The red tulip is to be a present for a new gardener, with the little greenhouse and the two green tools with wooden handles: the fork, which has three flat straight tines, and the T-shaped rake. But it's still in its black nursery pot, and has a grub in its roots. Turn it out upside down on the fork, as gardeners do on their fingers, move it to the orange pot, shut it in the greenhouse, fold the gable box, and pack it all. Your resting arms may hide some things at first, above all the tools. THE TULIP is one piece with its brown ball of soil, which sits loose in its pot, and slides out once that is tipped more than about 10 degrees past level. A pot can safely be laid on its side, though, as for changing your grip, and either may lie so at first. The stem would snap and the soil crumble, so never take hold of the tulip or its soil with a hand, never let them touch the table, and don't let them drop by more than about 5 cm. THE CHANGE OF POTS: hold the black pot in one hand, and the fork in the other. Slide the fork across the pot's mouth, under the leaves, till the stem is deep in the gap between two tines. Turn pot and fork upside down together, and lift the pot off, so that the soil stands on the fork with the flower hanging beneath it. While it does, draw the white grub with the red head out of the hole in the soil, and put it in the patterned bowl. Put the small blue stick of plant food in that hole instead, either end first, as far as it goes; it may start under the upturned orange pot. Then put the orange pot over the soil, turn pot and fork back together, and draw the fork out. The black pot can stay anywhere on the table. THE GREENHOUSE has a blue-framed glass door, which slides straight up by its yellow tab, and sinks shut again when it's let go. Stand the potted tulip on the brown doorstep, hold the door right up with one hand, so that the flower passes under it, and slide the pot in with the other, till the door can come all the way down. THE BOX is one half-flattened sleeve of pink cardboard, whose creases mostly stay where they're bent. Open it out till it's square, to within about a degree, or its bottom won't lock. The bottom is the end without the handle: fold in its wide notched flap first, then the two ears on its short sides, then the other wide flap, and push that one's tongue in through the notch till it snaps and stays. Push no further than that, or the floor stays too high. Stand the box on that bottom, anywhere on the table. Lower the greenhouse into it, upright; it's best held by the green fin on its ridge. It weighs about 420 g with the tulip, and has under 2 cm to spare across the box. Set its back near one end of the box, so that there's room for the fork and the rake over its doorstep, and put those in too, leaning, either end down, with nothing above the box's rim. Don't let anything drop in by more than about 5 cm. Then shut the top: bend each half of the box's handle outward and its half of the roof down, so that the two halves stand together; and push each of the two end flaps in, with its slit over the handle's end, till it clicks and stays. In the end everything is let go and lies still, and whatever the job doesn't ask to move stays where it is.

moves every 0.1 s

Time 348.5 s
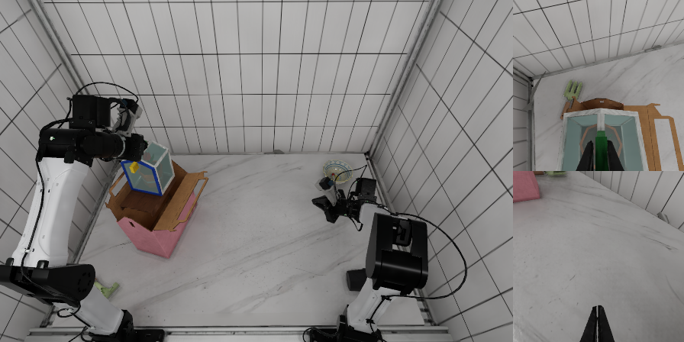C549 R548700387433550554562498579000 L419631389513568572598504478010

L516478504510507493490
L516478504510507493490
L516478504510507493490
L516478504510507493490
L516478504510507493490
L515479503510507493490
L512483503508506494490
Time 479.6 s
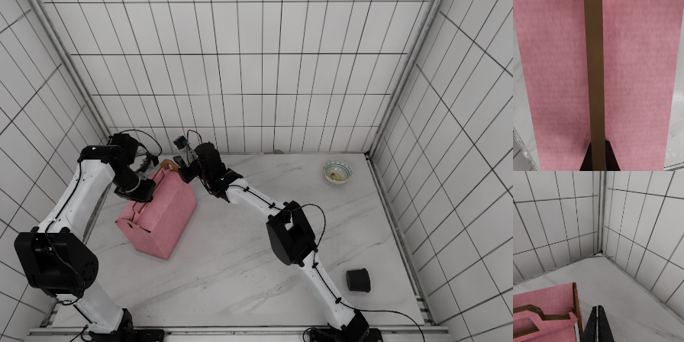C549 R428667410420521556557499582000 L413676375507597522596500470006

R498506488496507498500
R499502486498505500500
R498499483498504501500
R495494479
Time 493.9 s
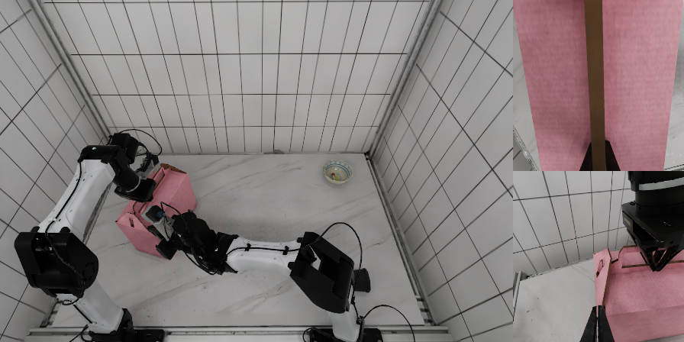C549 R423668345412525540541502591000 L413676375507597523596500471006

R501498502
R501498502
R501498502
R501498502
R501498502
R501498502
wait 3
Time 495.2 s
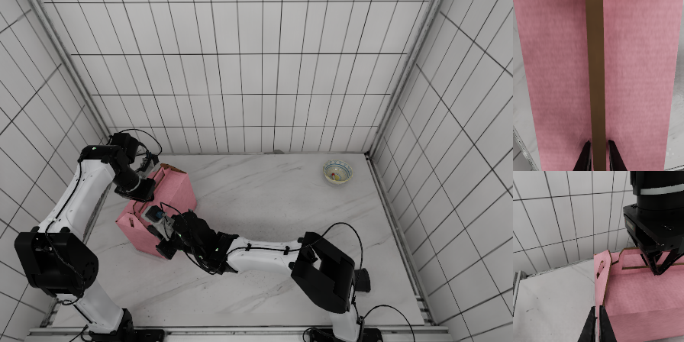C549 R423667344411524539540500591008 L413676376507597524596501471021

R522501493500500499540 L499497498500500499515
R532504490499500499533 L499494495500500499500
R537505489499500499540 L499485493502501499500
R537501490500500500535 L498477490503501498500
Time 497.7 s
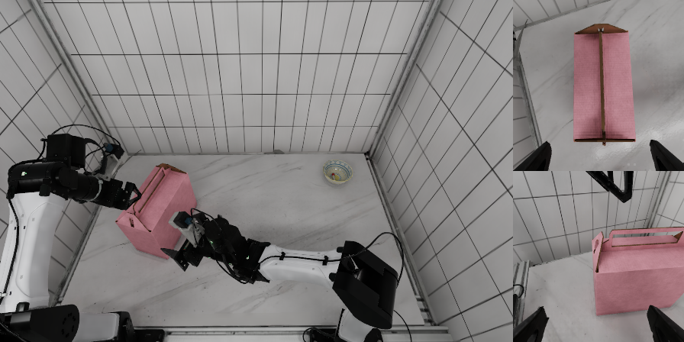C549 R441666339411524539540501592091 L407648361513584552596503471091

R499504500 L501512493494501499500
R499503500 L501512493494501499500
L501512493494501499500
L501512493494501499500
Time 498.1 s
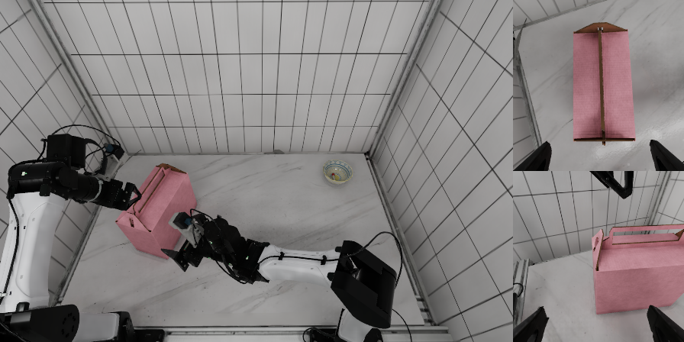C549 R441667339411525539540501592091 L407648361514585551596502471091

L500511494495501499500
L500508496496500499500
L500504498
L500503499
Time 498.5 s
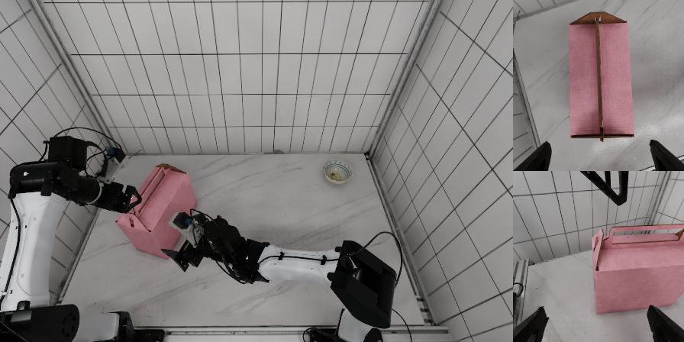C549 R441667339411525539540501592091 L407650359514586549595501470091

L500502500
L500502500
L500502500
L500502500
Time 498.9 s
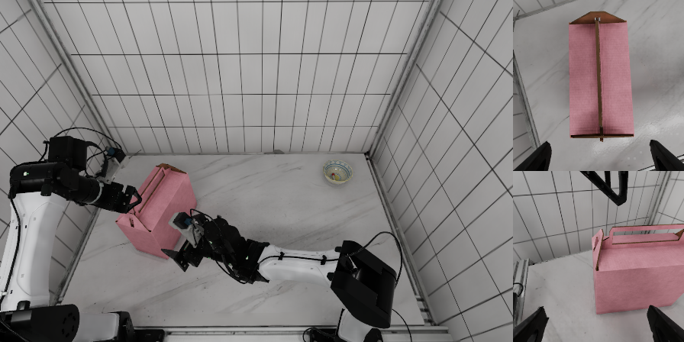C549 R441667339411525539540501592091 L407650359514586549595501470091

L500502500
L500502500
L500502500
L500502500
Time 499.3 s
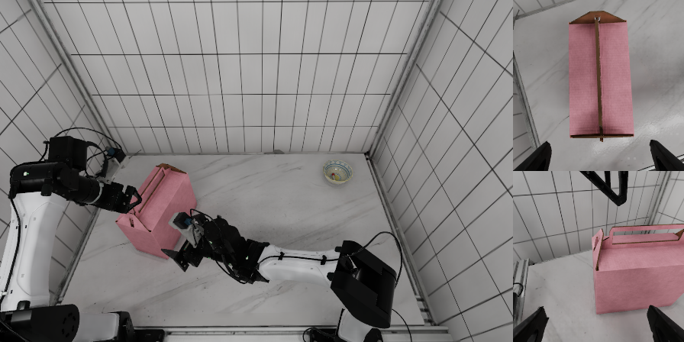C549 R441667339411525539540501592091 L408650359514586548595501470091

hold
hold
hold
hold
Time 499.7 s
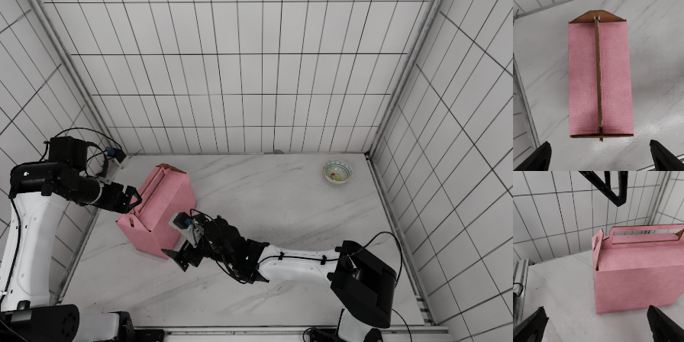C549 R441667339411525539540501592091 L408651359514586548595501470091

done
